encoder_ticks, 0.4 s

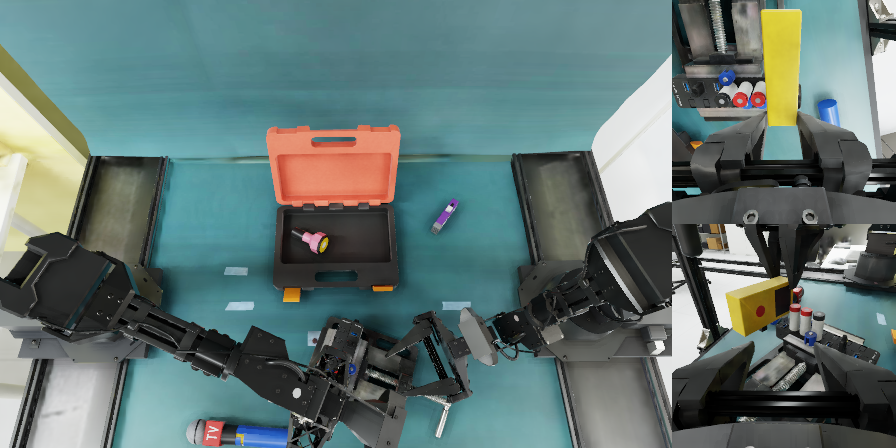R joints 18 14 66 -2 -74 1, -128 -102 107, -33 94 -11, 94 33 -1, 59. L joints -22 24 -14 1 78 -2, -176 25 135, 1 -3 -100, -94 35 -2, 29. Camera -202 -7 873, 42 1 -91, 0 -100 -2
2256,2208,2800,2027,1204,2056,59,1799,2317,1893,2061,2937,2020,29

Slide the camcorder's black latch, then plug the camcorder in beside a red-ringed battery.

2256,2208,2800,2027,1204,2056,60,1801,2318,1899,2061,2930,2019,0
